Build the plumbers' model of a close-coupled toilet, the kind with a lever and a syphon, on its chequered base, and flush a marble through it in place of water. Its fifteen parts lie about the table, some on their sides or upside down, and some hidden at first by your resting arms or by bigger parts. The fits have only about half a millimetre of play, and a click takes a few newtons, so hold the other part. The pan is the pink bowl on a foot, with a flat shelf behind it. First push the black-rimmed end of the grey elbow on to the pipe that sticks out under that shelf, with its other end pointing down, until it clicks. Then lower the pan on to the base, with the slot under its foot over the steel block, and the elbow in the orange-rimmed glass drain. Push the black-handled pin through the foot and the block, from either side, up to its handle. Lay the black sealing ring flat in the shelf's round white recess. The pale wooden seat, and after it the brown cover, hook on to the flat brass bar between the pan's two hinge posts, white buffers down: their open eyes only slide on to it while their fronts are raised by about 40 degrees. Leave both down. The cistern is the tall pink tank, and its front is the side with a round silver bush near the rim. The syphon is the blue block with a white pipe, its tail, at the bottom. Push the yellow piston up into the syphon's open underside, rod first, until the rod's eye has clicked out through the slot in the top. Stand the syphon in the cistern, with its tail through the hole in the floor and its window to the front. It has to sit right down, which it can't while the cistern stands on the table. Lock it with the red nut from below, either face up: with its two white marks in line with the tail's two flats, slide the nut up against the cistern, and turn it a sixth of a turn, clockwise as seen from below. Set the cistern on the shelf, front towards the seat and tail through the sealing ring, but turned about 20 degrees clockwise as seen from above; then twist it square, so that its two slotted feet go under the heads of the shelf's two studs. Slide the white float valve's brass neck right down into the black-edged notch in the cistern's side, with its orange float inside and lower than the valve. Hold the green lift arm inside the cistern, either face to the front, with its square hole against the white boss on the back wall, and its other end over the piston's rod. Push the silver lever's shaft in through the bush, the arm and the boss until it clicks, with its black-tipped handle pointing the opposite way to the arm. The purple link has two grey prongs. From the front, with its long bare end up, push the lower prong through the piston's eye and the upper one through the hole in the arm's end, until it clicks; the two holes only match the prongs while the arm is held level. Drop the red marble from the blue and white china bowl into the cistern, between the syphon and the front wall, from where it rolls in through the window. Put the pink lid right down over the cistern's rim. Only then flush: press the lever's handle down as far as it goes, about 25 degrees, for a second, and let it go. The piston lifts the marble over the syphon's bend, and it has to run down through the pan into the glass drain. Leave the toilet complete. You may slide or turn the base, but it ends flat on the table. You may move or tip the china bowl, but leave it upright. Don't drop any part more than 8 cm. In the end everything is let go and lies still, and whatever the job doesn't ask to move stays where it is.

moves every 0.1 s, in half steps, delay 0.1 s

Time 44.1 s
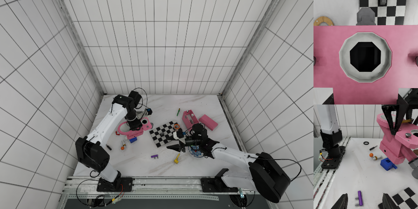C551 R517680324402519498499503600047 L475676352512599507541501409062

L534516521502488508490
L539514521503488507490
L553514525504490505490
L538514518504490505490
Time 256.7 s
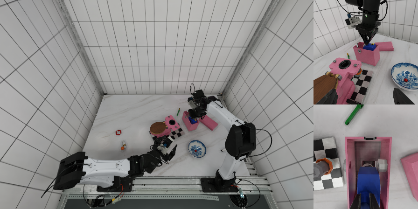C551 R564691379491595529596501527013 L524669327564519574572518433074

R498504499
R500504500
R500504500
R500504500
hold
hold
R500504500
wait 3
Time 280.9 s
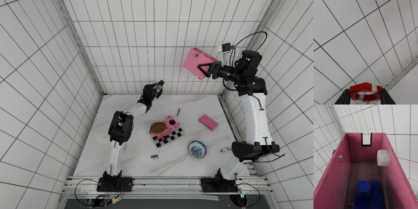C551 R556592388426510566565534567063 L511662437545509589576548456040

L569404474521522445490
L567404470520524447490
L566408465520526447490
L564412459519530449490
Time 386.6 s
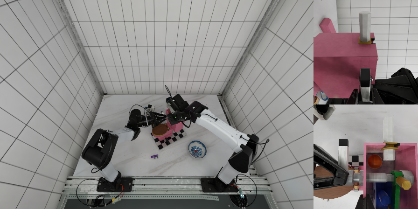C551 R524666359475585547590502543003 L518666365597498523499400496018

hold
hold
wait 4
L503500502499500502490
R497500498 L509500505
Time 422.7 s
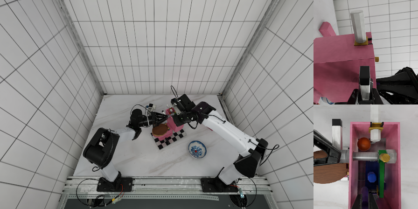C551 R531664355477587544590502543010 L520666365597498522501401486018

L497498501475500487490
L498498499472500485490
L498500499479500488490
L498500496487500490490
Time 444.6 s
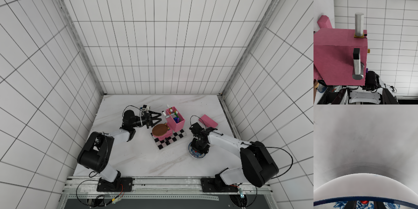C551 R566718329501600503584501445024 L510663364597494523494400500046

R498506499
R499506497497498498475
R499506497497498498475
R498504499498498499489
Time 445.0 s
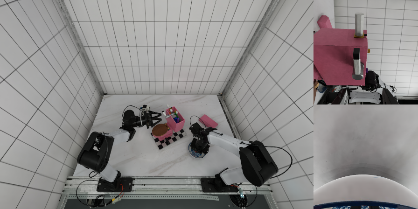C551 R566718329501600502584501445012 L510663364597494523494400500046

R497502501500498500489
R499502502500498500489
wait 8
R498464499
R498424499
R494384506501504503490
R491356515507506509490
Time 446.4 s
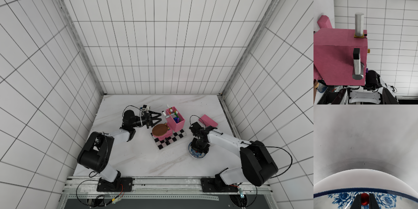C551 R566715329502600501584499445012 L510663364597494523494400500046

R482348522510516515490
R476352521509526520490
R470356526509532524490
R466356533510538529490
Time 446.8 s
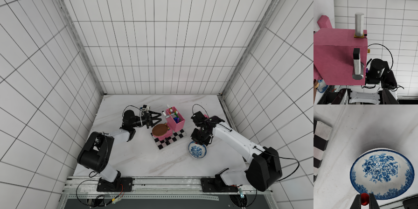C551 R562693335494600508580510441012 L510663364597494523494400500046

R464356537512540531490
R461360537511540532490
R458362538509538531490
R458362538511538532490
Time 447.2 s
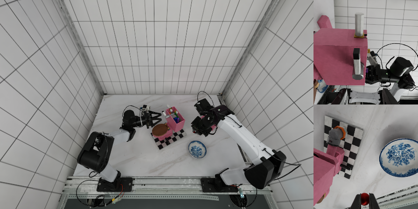C551 R555671343481597518566526429012 L510663364597494523494400500046

R446370543507538532490
R436382545501538533490
R426424542492528528490
R419464533482518522490
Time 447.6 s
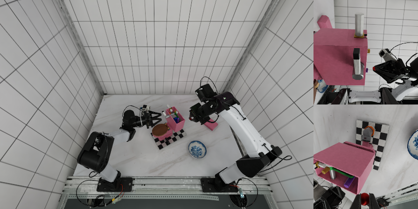C551 R547652354471592528546539420012 L510663364597494523494400500046

R419490526478512517490
R444490515485508514490
R449494511486504512490
R455490505488502512490
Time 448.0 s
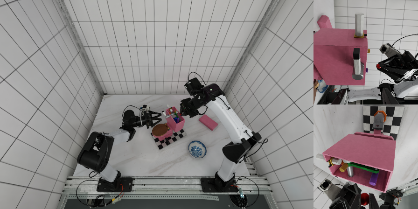C551 R536653360467592519539532414012 L510663364597494523494400500046

R447490510488500512490
R451498508489498510490
R460496504490498508490
R473496498494500506490
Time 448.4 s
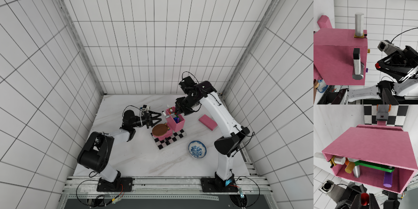C551 R529655364464592513537527411012 L510663364597494523494400500046

R481494496499500506490
R488498493
R489502496
R487496499505498508490
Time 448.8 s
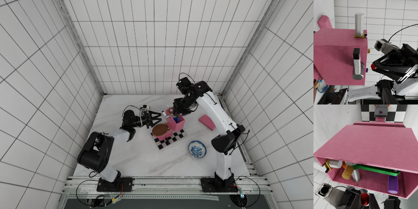C551 R527659364464593508537522410012 L510663364597494523494400500046

R486486501508498510490
R487478499510498511490
R489472498510498511490
R490464497511498509490
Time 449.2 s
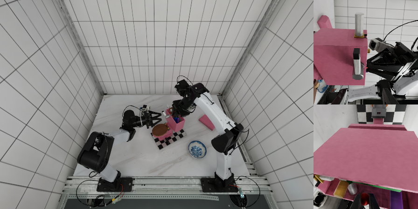C551 R526663365465593506537520409012 L510663364597494523494400500046

R493460496511498509490
R494460494511498509490
R494460494511498509490
R494462494511498509490
R495468497510500506490
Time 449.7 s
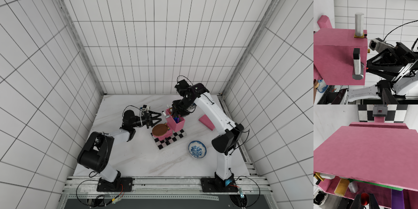C551 R526662364463593507537522410012 L510663364597494523494400500046

R497480501507500504490
R498494503
R500504504
R501506503
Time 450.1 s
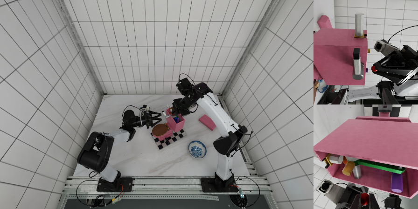C551 R525657364460591511537526411012 L510663364597494523494400500046

R501506503
R501506503
R501506503
R501506503
R501506503
R501506503
R501506503
R499506502
R499506502
R499506502
R499504502
R499504502
R499504502
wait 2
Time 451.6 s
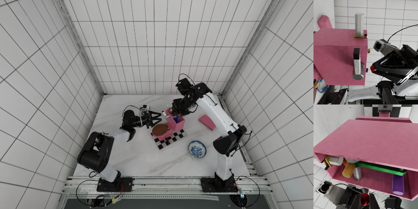C551 R525658364461591510537526411012 L510663364597494523494400500046

hold
hold
hold
hold
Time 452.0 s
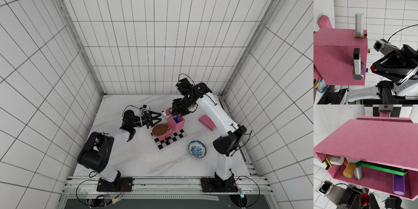C551 R525658364460591511537526411012 L510663364597494523494400500046

hold
R503510499
R503516502
R505522503
R506514501
R506508501503502502490
R504504500
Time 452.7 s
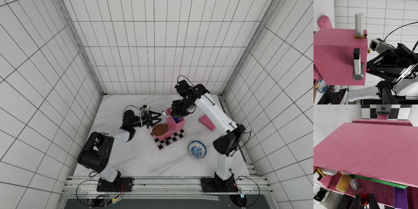C551 R525662364462592508537524410012 L510663364597494523494400500046

R507506500
R507498500505502503490
R508488498507502504490
R508482498507502504490
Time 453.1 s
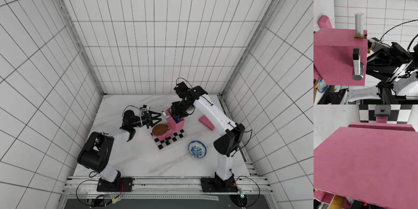C551 R524666365463592508537523410012 L510663364597494523494400501046

R509482496505502503490
R509482496505502503490
R509482493505500503490
R508484495
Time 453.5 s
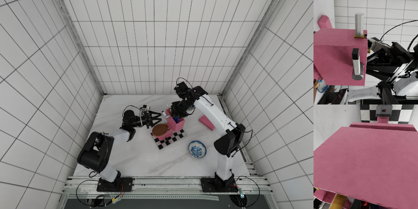C551 R525665365462592509537524410012 L510663364597494523494400501046

R505488496
hold
R502504501
R502506501
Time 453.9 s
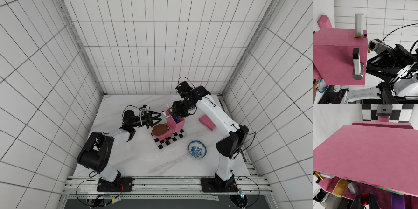C551 R525663364461591511536526411012 L510663364597494523494400501046

R500506500
R500504500
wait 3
R497502501500500500514
R497502501500500500510
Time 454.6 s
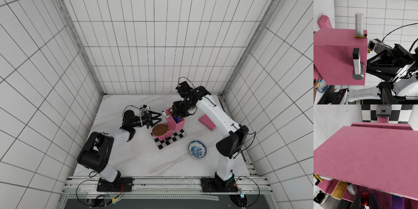C551 R526663364461591511536526410013 L510663364597494523494400501046

R499502502500500500507
hold
hold
hold
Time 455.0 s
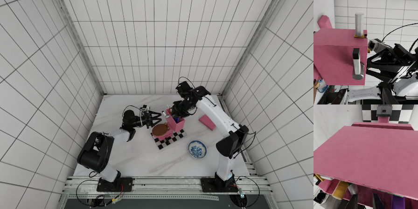C551 R526663364461591511536526410021 L510663364597494523494400501046

hold
hold
hold
hold
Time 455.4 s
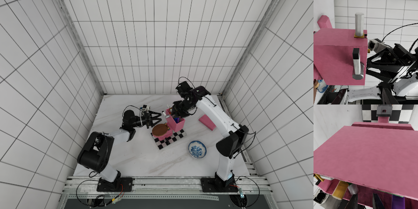C551 R526663364461591511536526410021 L510663364597494523494400501046

R501480498
R501458498
R507424497
R515412490502502504500
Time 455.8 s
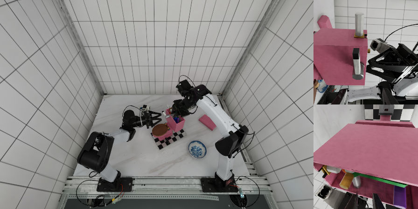C551 R525658365460591513536529411021 L510663364597494523494400501046

R520446482
R523486474490502497500
R514506480490500494500
R507504488493500496500
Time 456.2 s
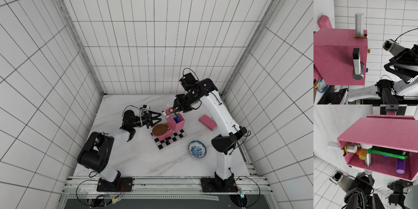C551 R526649365458589516534532411021 L510663364597494523494400501046

R505502491
R503502495
R502500497
hold
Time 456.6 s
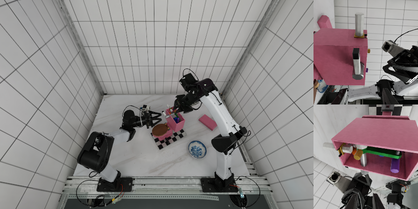C551 R527649364459590514534530411021 L510663364597494523494400501046

hold
R502506497
R502506497
R502506497
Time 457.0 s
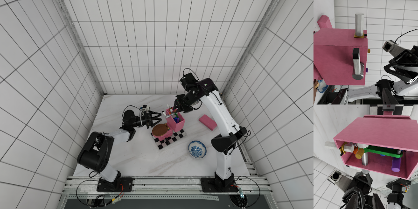C551 R527649364458590515534530411021 L510663364597494523494400501046

R503504495
R503502495
R503502495
R503502495
R503502495
R503502495
R503502495
R503502495
R503502495
R503502495
R503502495
R503502495
R503502495
R503502495
R527498498509490493540
